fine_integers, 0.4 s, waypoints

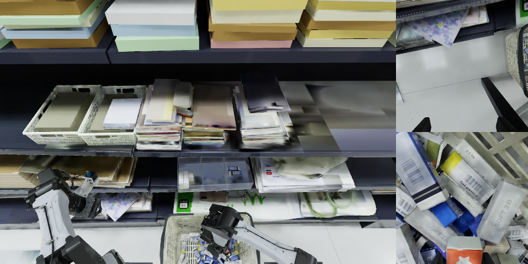R 169 -57 -377, 14 6 -99, 68 -73 5, 37. L 192 429 125, 21 -5 -98, -18 -98 1, 63. Camera -83 35 882, 65 0 -76, 0 -100 0
16896,-5664,-37720,-29101,-11489,-2363,3706,19171,42949,12500,30805,-2828,3271,6282

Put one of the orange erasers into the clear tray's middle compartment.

16896,-5665,-37721,-29116,-11442,-2361,1626,19156,42962,12498,30825,-2822,3275,6140
